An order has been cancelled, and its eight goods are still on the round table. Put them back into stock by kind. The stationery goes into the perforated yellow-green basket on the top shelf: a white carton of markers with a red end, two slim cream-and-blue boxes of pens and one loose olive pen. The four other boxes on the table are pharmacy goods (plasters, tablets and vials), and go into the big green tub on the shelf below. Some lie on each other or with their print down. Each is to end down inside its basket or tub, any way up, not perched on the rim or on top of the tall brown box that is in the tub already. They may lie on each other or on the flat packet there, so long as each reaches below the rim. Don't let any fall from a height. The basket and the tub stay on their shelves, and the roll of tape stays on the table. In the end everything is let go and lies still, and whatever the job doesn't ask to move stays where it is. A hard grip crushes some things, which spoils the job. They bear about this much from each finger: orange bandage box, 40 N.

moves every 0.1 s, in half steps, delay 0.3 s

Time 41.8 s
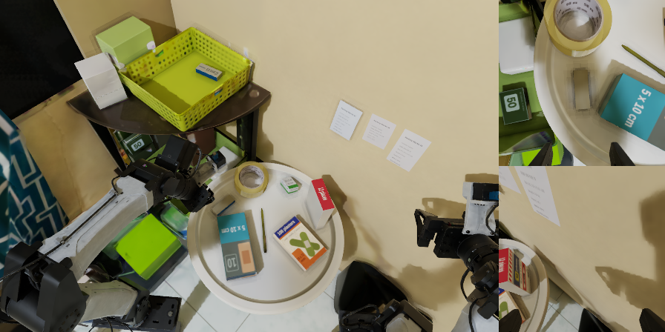C558 R599642314502554584600502497094 L476685347535589528562500421048

L539536554508518493500
L534496551516512489500
L534466551521510486500
L533450550524508485500
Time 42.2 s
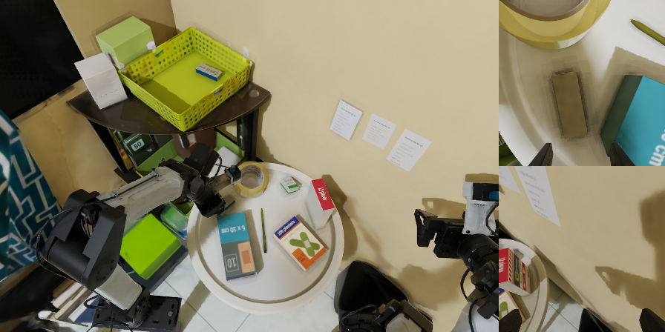C558 R599642314502554584600502497094 L480705348530594514554495416048

L531448548524506485500
L529452544521506486500
L526454542521506486500
L522458537518506489500
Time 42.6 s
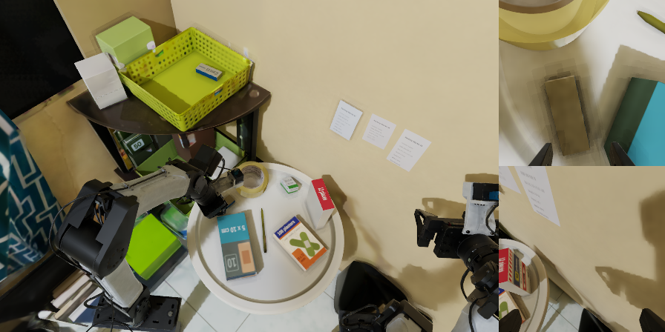C558 R599642314502554584600502497094 L481710349530595511552493415048

L515470524513504492500
L508478513509502494500
L504486505
L502492501
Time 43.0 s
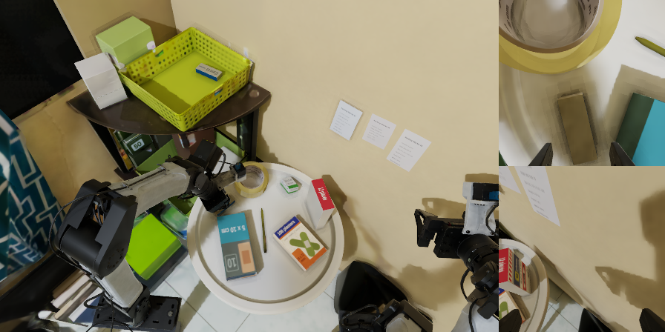C558 R599642314502554584600502497094 L484706354534593516550496413048

hold
L498504496
L498504496
L498504496
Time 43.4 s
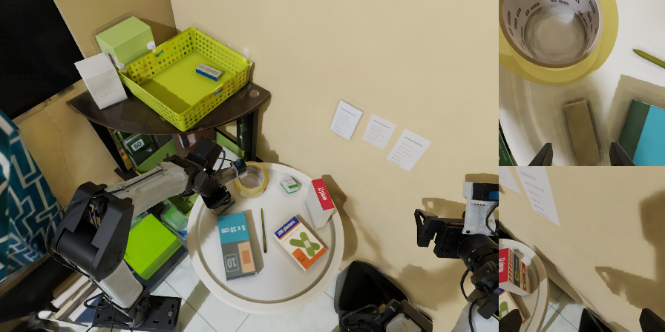C558 R599642314502554584600502497094 L486704355536591519549499413048

L498504496
L498504496
L498504496
L498504496
L497504498
L498504496
L498504496
L497504498
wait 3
L504522505
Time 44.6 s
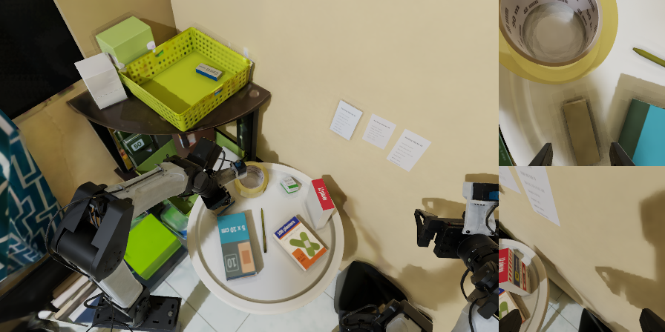C558 R599642314502554584600502497094 L485704355536591518549498413048

L507542510
L509558514
L512568517
L514560515
L514548515
L512536511
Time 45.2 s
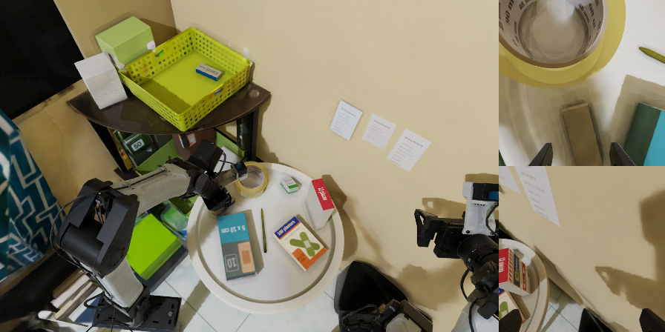C558 R599642314502554584600502497094 L486707356536591519549499413048

L509534504
L507528500
L506522499
L504518501499500502494
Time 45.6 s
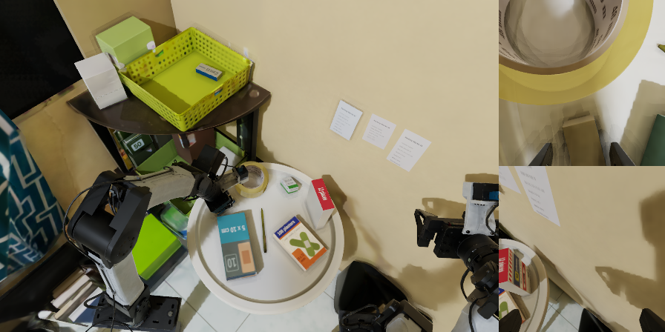C558 R599642314502554584600502497094 L487715357536591519549498413048

L504516501498500503494
L504516498496500502489
L504518498496500502489
L502512501499500502489
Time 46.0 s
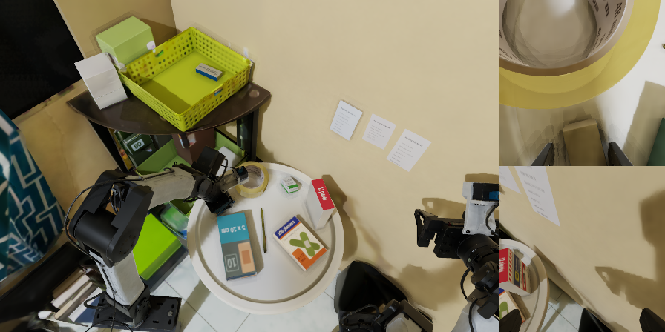C558 R599642314502554584600502497094 L487716357537591520549499413044

L500506503499500502489
L502506501499500502489
L500504500499500502489
L498486496499500502494
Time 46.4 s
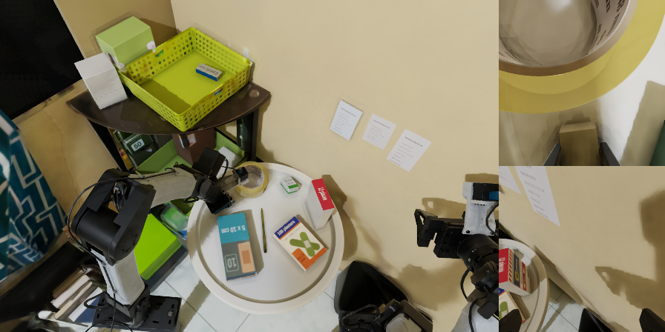C558 R599642314502554584600502497094 L487717357537591518549498413029

L496466495498500503494
L489444484498500503494
L482420477499500502504
L482418474
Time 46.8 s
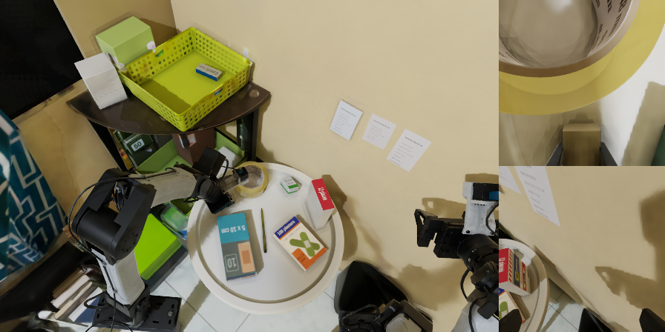C558 R599642314502554584600502497094 L487717357536592518549498413027

L486422479505500496500
L488444486505500496500
L490460487
L493470490
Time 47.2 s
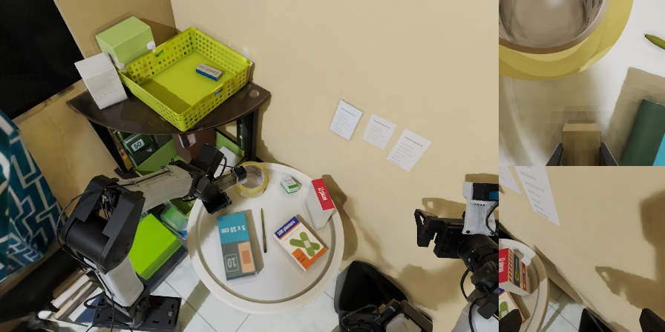C558 R599642314502554584600502497094 L485710354534593516549497413027

L495474494505502496500
L496476495505502496500
L497476498505502496500
L497478498505502496500
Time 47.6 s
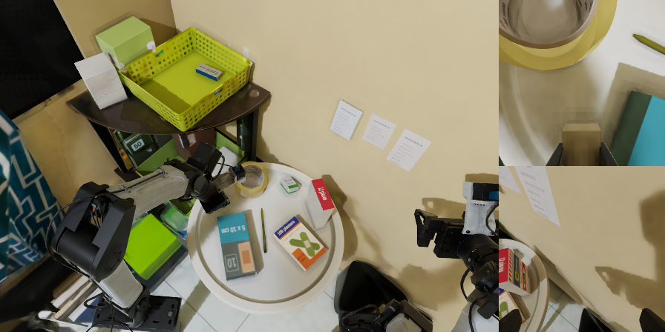C558 R599642314502554584600502497094 L484707352534593516549497413027

L498478496505502496500
L497480498
L497490498
hold
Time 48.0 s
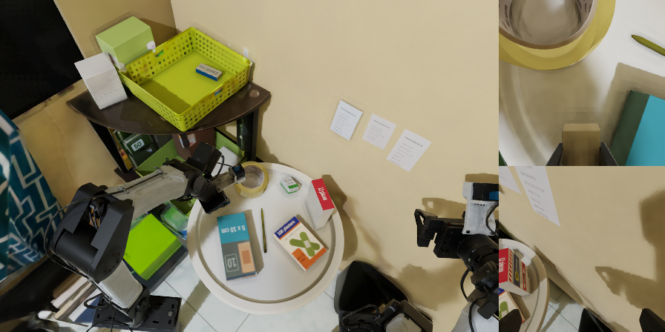C558 R599642314502554584600502497094 L484706352534592516549497413027

hold
hold
hold
hold
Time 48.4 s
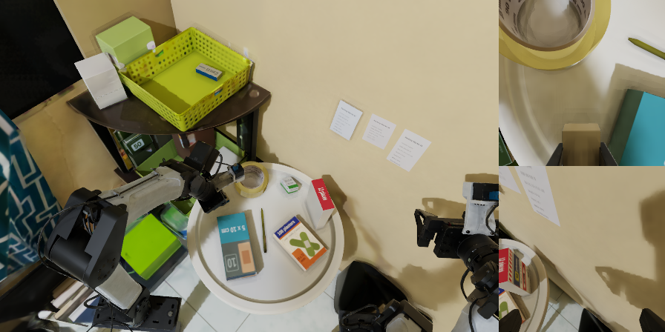C558 R599642314502554584600502497094 L483704352536592519549499413027

L508460503506494495500
L515422506513488492500
L517374510518480489500
L517342518524472485500
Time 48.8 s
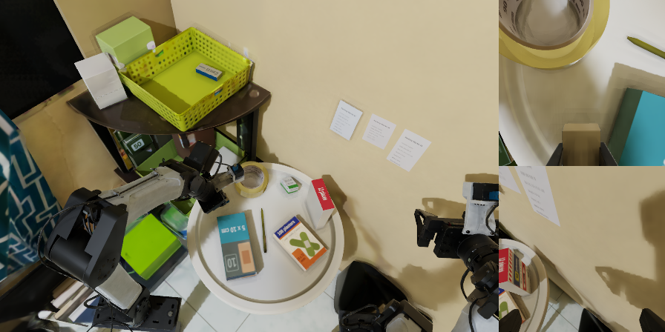C558 R599642314502554584600502497094 L483704352536592518548498413027

L513328522523468482500
L503330522520464483500
L500338527516464482500
L500344530516466482500
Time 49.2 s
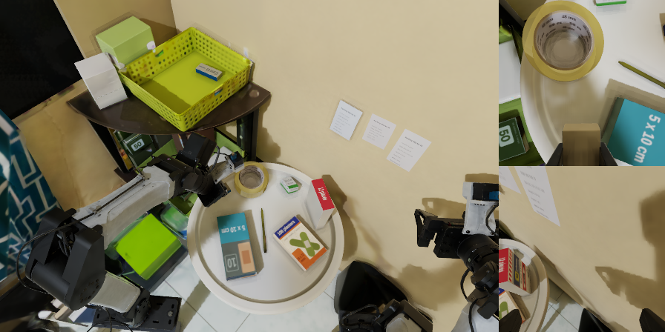C558 R599642314502554584600502497094 L485686353540587530555503416027

L496342535517470480500
L494336538518472479500
L490332547519472474500
L485334556520472473500
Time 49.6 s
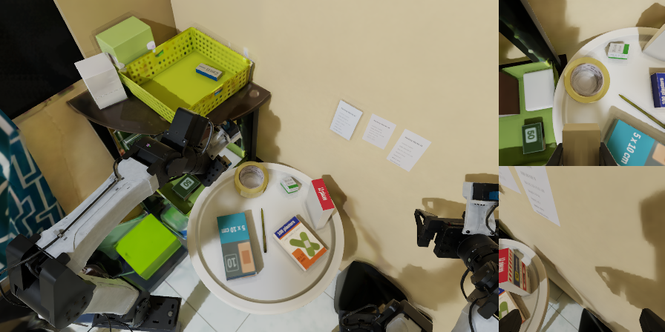C558 R599642314502554584600502497094 L486659358544578545566506425027

L476352572518472473500
L476360579516476472500
L467376590516478472500
L461386598516480475500
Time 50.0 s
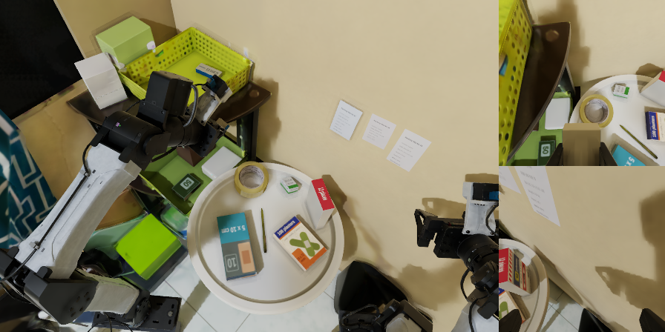C558 R599642314502554584600502497094 L485630365548564560575506434027

L460426600512484481500
L464456598507488488500
L467512598496494495500
L467544600490498500500
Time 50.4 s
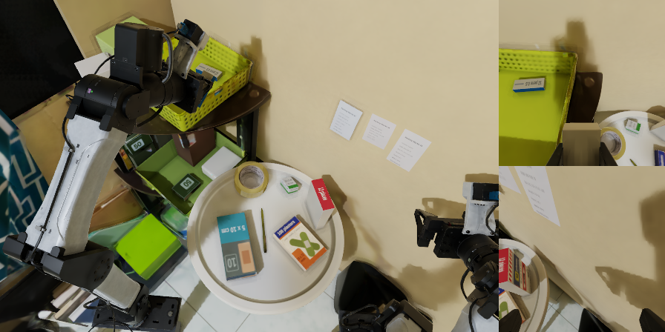C558 R599642314502554584600502497094 L478609379547551572583502444027

L466580609485498506500
L464598618486498512500
L473610602485500514500
L480614587485500514500
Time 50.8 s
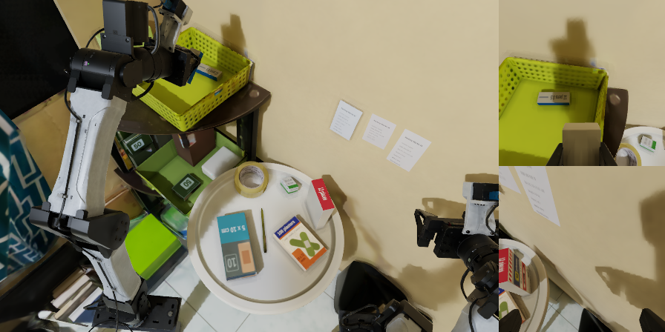C558 R599642314502554584600502497094 L470610395545552573586499448027

L490592553486500512500
L496568532490500510500
L498554519494500508500
L500552517494500508500
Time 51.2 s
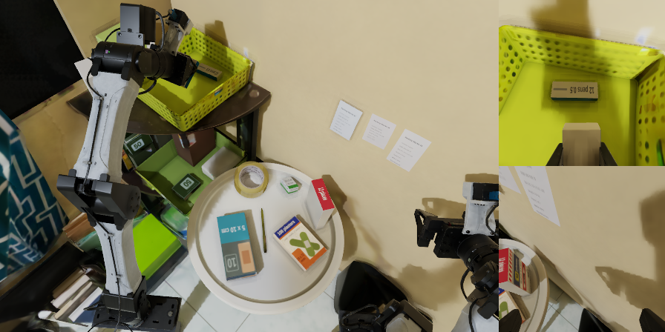C558 R599642314502554584600502497094 L465630409540564566586497450027

L500542517497498508500
L500516517504498505500
L501508518505498504500
L501500518508498503500
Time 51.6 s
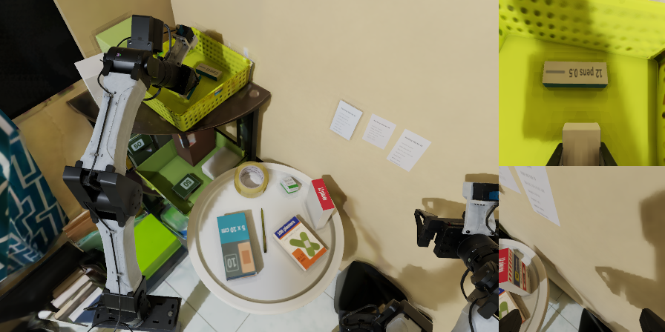C558 R599642314502554584600502497094 L465641410539571559586495449027

L501492518510498503500
L501492518509498502500
L500490517508498503500
L501490516508498503500
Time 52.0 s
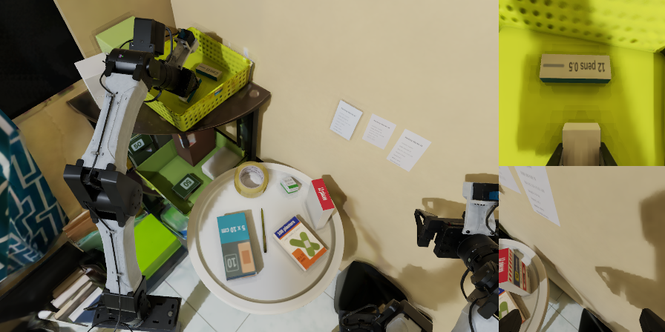C558 R599642314502554584600502497094 L465644410539572558586495449027

L501490516509498502500
L502498514506498502500
L502502511
L501506506
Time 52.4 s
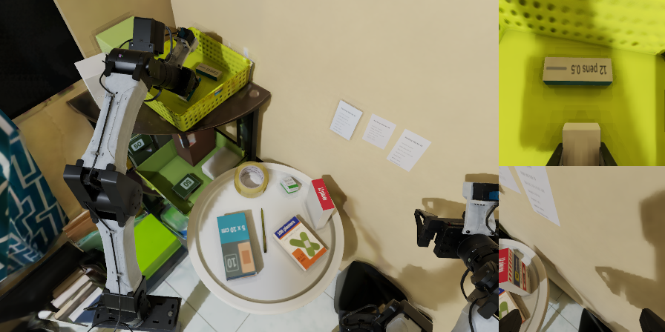C558 R599642314502554584600502497094 L464643411538571559586497449027

L500508503
L502508501
L502508501
L500508500
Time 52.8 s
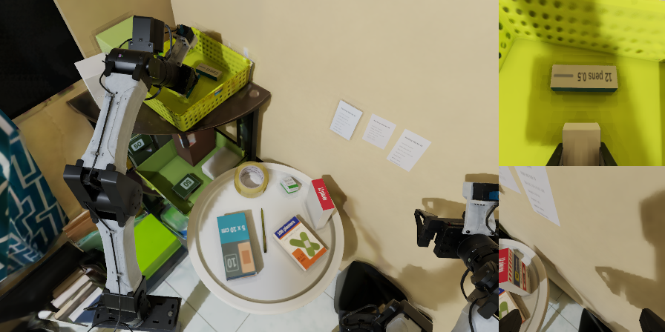C558 R599642314502554584600502497094 L464641412537570562587499450027

L501506498
hold
hold
hold
hold
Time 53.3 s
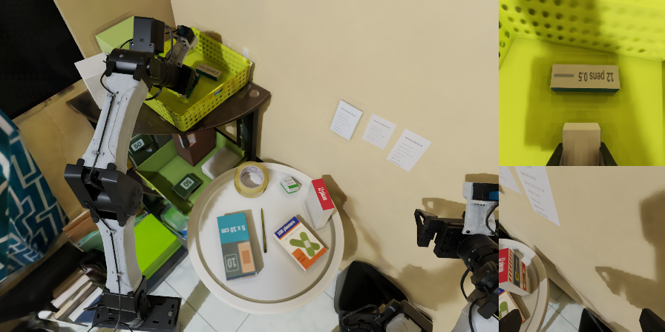C558 R599642314502554584600502497094 L464642413536570561587499450027

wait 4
L501498498500500500517
L501498498500500500517
L501498498500500500512
hold
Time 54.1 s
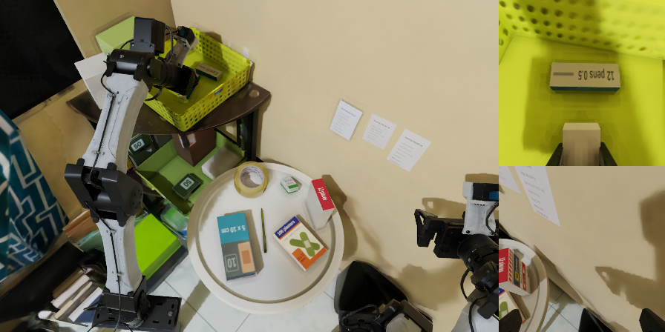C558 R599642314502554584600502497094 L464643412536570561587499450030

hold
hold
L500478497504500498500
L500460497505500496500
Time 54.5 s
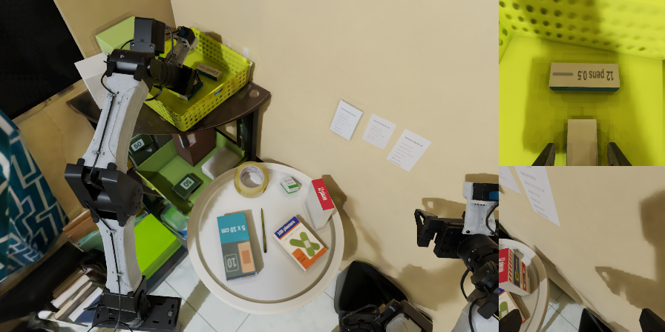C558 R599642314502554584600502497094 L464643412536570561587499450044

L500428483508500493500
L503408470509500492500
L512394451512498487500
L522388441516496485500
L532402414511496486500
L535392386514494488500
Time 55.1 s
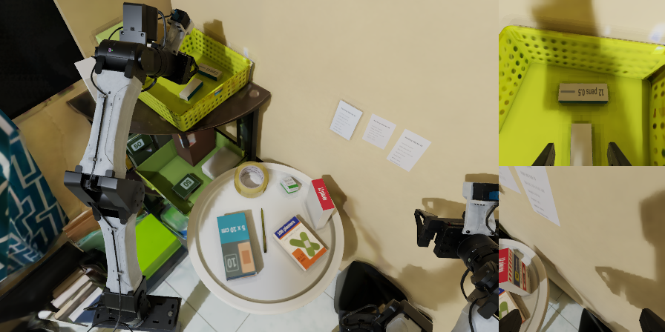C558 R599642314502554584600502497094 L464627411538562569587502450044

L530402377514490488494
L524416388517486490494
L520458420512476491489
L520496447506466492489
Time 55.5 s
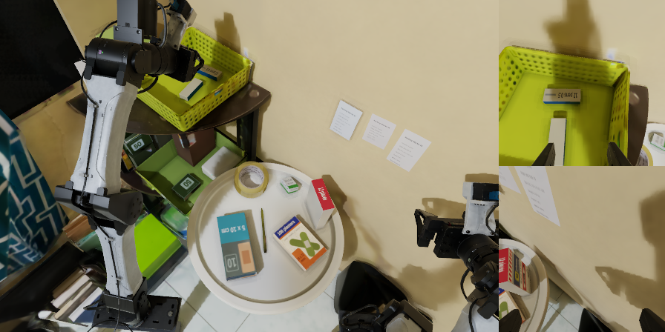C558 R599642314502554584600502497094 L471614398541557571587500450043

L533550452496462495489
L540580447492460497494
L544598441490460497500
L540596443494458495500
